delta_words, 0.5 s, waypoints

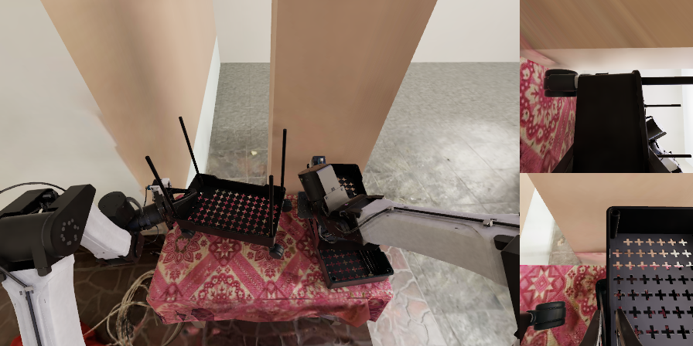R 141 524 408, 1 66 75, 100 -1 -1, 16. L -184 529 408, 89 0 46, 0 -100 0, 53. Camera 625, 0 72 69, 100 0 0

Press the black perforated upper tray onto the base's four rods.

R up 1 away 1 tipaway 0 close 16 L close 40
